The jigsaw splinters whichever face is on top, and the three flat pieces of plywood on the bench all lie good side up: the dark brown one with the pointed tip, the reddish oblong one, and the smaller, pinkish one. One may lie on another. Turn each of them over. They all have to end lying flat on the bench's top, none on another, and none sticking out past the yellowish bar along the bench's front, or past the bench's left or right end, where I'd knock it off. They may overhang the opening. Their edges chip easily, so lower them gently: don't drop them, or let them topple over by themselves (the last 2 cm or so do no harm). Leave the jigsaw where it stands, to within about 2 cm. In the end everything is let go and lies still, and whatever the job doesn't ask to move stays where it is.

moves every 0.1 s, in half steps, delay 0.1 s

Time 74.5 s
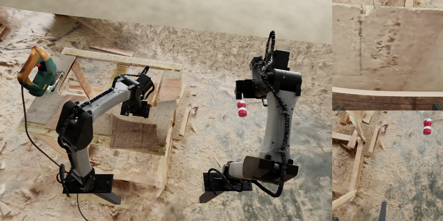C560 R583664367501587549600499500094 L469718368497600504600503491079

L504530508496506499500
L504528508501506496500
L502530505
L502532501
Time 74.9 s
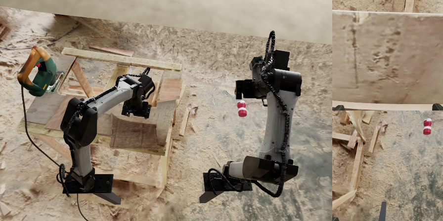C560 R583664367501587549600499500094 L469721369497600501599503489079

L502526501
L504520500
L503514493
L503508486
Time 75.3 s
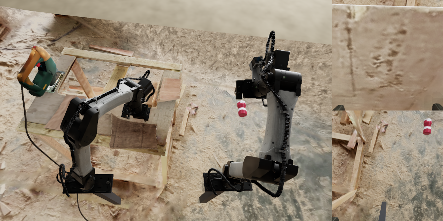C560 R583664367501587549600499500094 L468725368496600500599504489079

L502502484504502495500
L501498481504502495500
L499498474
L497496467
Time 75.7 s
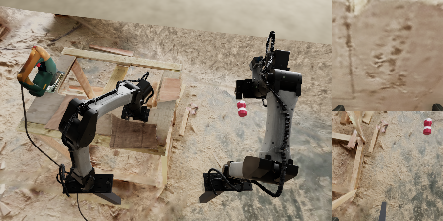C560 R583664367501587549600499500094 L468726367497600502599503489079

L497498467
L494498464
L494498464
L492498459
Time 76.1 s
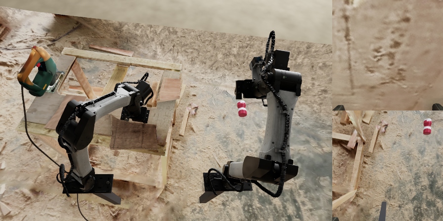C560 R583664367501587549600499500094 L468726366499600504599502488079

L492498459
L492498459
L490498458493500502500
L492498459493500502500
